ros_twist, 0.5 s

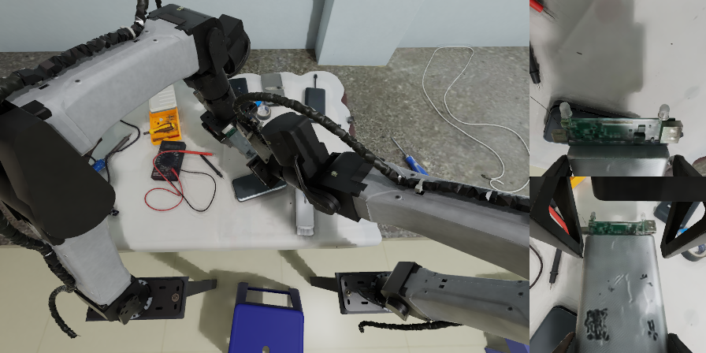R 299 -2 129, 63 44 -64, 68 -72 17, 61. L 355 50 131, 1 -20 -98, 68 -71 15, 69. Camera 42 -6 552, 42 -1 -91, -2 -100 0

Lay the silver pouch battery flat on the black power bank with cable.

right_twist: {linear: {x: -0.003, y: 0.000, z: -0.004}, angular: {x: -0.01, y: 0.01, z: 0.01}}
right_gripper: {position: 0.054}
left_twist: {linear: {x: 0.005, y: 0.004, z: 0.012}, angular: {x: 0.02, y: -0.02, z: 0.00}}
left_gripper: {position: 0.086}
